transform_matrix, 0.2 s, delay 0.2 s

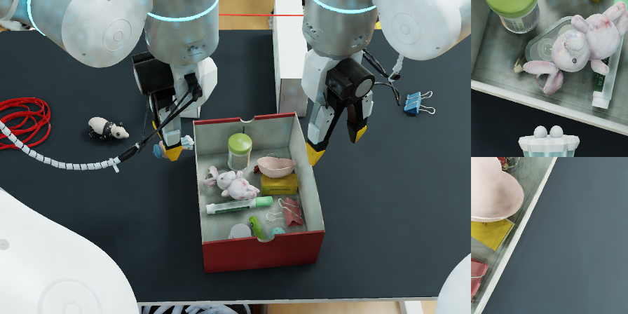R 663 -131 149, 0 0 -100, 55 -83 0, 79. L 655 144 160, 1 0 -100, -92 -39 -1, 32. Camera 91 41 843, 62 -1 -78, 0 -100 1
right matrix: 0.835 0.551 0.001 0.663 0.551 -0.835 -0.001 -0.131 0.000 0.002 -1.000 0.149; gripper: 0.079
left matrix: 0.386 -0.922 0.009 0.655 -0.922 -0.387 -0.003 0.144 0.006 -0.007 -1.000 0.160; gripper: 0.032

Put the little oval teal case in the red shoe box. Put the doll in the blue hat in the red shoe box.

right matrix: 0.714 0.700 0.002 0.744 0.700 -0.714 -0.003 -0.210 0.000 0.003 -1.000 0.126
left matrix: 0.126 -0.992 0.012 0.626 -0.992 -0.126 -0.005 0.094 0.007 -0.011 -1.000 0.162; gripper: 0.000
